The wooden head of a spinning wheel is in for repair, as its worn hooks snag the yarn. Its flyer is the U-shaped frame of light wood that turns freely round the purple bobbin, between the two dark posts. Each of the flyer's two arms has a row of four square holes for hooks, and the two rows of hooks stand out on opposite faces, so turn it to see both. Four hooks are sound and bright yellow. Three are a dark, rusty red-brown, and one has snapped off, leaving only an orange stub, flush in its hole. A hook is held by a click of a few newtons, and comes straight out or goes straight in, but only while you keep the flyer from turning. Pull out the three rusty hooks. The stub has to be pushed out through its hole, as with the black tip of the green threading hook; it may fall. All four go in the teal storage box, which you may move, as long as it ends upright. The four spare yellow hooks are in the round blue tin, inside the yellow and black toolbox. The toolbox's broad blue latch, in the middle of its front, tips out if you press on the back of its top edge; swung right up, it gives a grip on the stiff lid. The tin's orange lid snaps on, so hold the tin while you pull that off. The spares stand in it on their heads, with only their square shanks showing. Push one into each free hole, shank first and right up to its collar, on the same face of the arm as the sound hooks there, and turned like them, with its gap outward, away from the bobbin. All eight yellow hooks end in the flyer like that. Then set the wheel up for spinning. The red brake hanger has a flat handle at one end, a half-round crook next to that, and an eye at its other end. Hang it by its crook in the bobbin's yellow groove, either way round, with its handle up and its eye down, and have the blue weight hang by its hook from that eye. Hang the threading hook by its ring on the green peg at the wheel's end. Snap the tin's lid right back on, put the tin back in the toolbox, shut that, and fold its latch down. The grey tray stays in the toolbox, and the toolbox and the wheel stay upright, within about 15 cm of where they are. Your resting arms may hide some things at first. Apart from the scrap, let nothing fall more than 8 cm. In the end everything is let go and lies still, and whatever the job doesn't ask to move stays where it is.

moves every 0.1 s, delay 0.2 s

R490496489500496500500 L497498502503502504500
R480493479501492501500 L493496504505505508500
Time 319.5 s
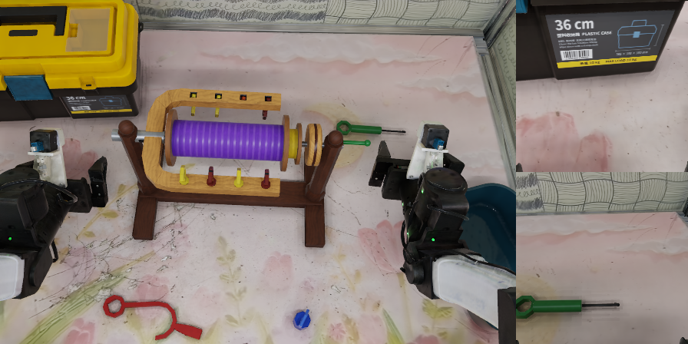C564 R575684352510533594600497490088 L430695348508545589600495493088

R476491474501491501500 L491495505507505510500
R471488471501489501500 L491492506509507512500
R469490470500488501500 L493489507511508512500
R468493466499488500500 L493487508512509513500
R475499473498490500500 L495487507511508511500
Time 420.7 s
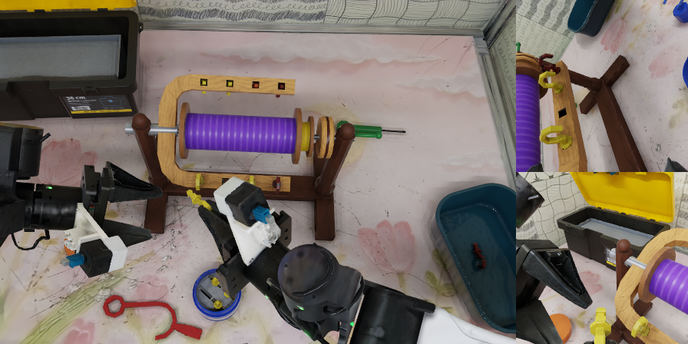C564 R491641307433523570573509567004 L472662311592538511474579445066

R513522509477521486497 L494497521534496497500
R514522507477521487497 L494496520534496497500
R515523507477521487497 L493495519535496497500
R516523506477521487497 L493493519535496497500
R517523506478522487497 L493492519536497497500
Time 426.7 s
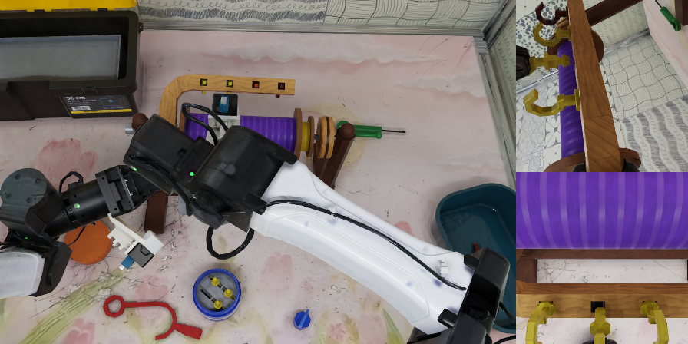C564 R497658321502588547600499497004 L476666330591498541484591539019

R498515505499500498497
R498515505
R499516506500500499497
R499514507
R500513506
R499508503
R500505502
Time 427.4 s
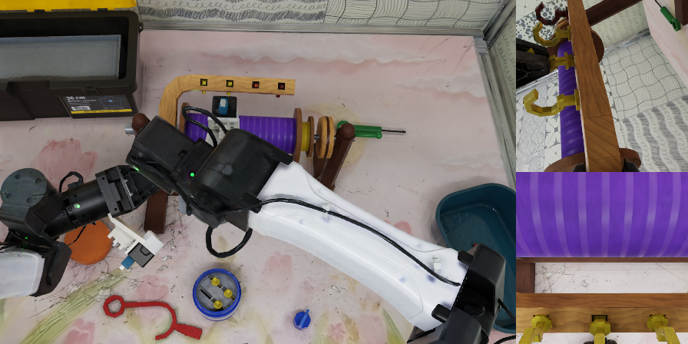C564 R496661323502588547600499497004 L476666330591498541484591539019

R499504501
R500504501
R500504501
R500504501
R500503501
R500503501
R500503501
R500503501
R500503501
R500503501
R500503501
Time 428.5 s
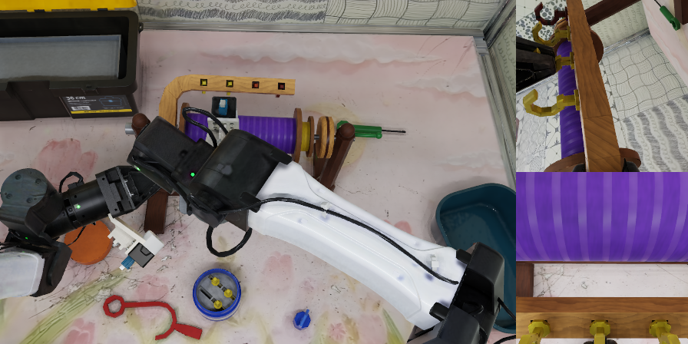C564 R496662324502588547600499497004 L476667330591498542484590540019

R500503501
R500502501
R500502501
R500502501
R500502501
R500502501
R500502500
R500502500
R500502500500501501522
R500502500500501501522
R499500500500500501516
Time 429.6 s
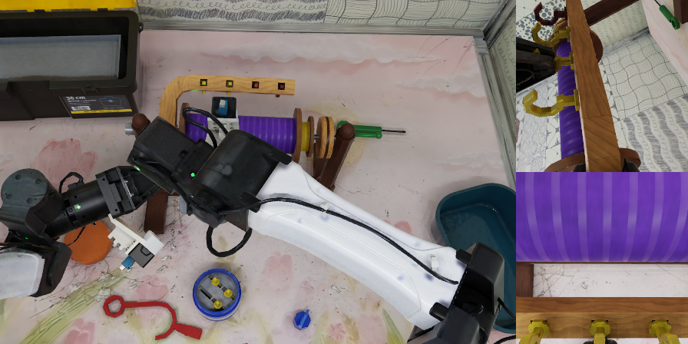C564 R496663324502588547600499497007 L476667330591498542483590541019

R497494498
R497493497
R498493498
R498482493
R498472487
R499465482
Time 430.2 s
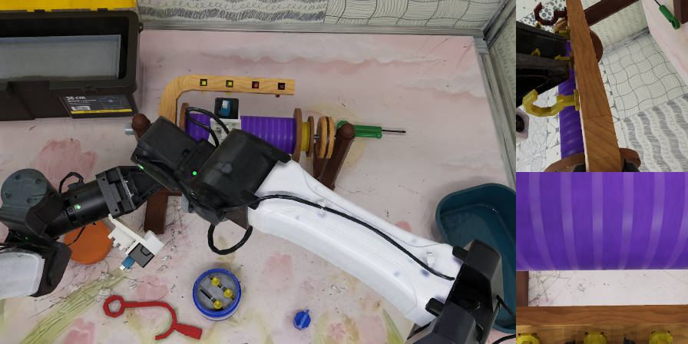C564 R497664325503588547600499496025 L476667330591498542483590541019

R503466477
R522479481503501496500
R539492486506502494500
R539499491506502494500
R539490497511502499500
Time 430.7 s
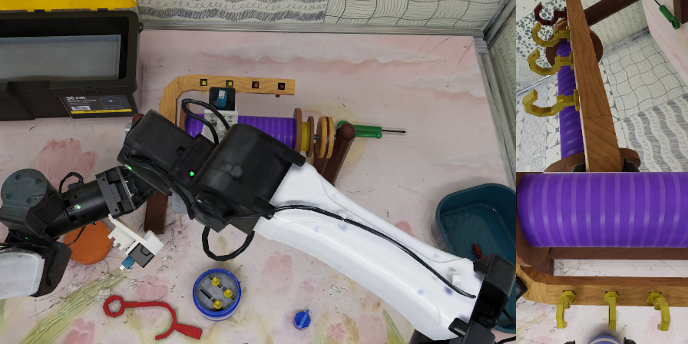C564 R496653319499587549600502498025 L476667330591498542483590541019

R538487503515502502500
R534491503513501500500
R526496509512501501500
R519502514511501501500
R514506512508500500500
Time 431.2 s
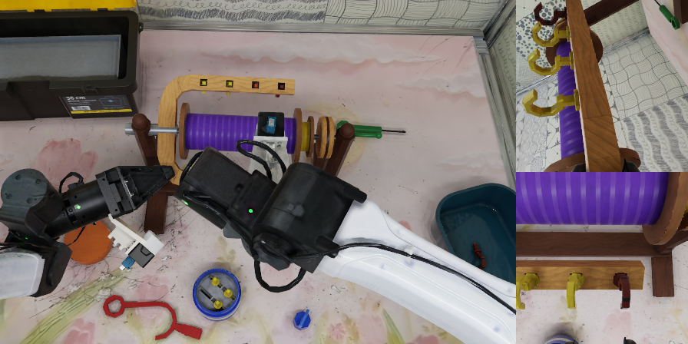C564 R511654315503583555600499497025 L476667330591498542483590541019

R508506513507500500500
R503503513506500501500
R503505512505500501500
R504504511504500501500
R504501508504500500500
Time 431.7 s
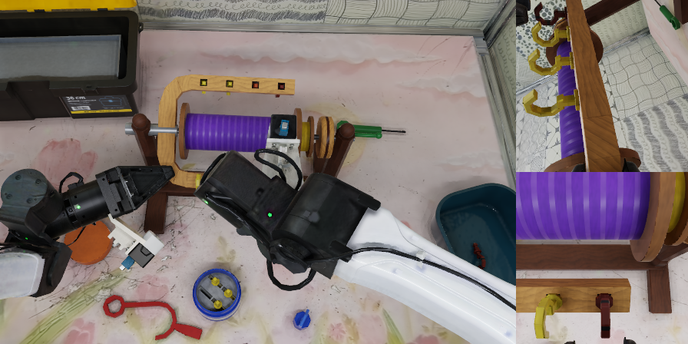C564 R514659319503581559600499497025 L476667330591498542483590540019

R503501506504500500500
R503502506503500500500
R504504506
R505504507
R504505506
